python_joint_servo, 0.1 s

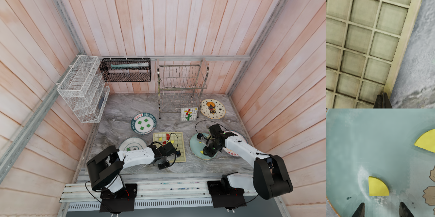R joints 11 75 38 -46 -9 -31, 202 -236 34, 7 18 -98, 68 -73 -8, 38. L joints -60 90 46 -29 -1 15, 154 39 19, 15 -24 -96, -96 -27 -9, 1. Camera -107 68 892, 62 -3 -78, -3 -100 1
right.servo_j([0.196, 1.303, 0.664, -0.809, -0.163, -0.538])
right.gripper.move(0.038)
left.servo_j([-1.050, 1.563, 0.797, -0.509, -0.025, 0.259])
left.gripper.move(0.001)

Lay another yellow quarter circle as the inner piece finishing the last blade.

right.servo_j([0.194, 1.332, 0.668, -0.798, -0.193, -0.553])
right.gripper.move(0.039)
left.servo_j([-1.045, 1.605, 0.778, -0.547, -0.012, 0.262])
left.gripper.move(0.002)
